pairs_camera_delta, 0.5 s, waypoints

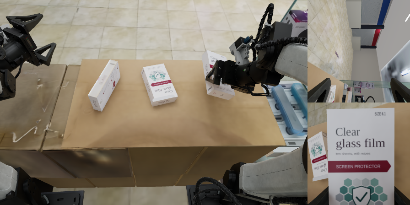R 208 -68 607, -34 5 94, 92 21 32, 82. L -319 -207 568, 47 -72 51, 4 -56 -82, 93. Camera 558, 4 -55 -84

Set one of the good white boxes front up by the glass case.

R: position x=+51 y=+38 z=+18 rotation rx=-2.0 ry=+13.8 rz=-9.9 grip=-2 | L: position x=-1 y=+0 z=+1 rotation rx=-0.4 ry=-0.1 rz=-0.2 grip=+1
